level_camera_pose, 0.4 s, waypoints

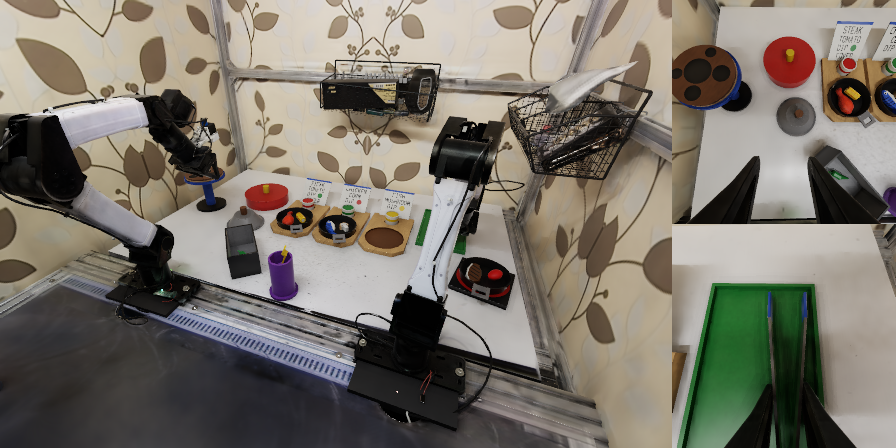R 362 506 797, 23 78 58, 93 0 -36, 28. L -362 333 820, 21 82 53, 93 0 -36, 52. Camera 533, 0 52 85, 100 0 0
R590626449523578558593500464028 L409583455521582553593500464052

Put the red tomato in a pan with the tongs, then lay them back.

R591628450523577559593500464027 L409583455520582554594500465052
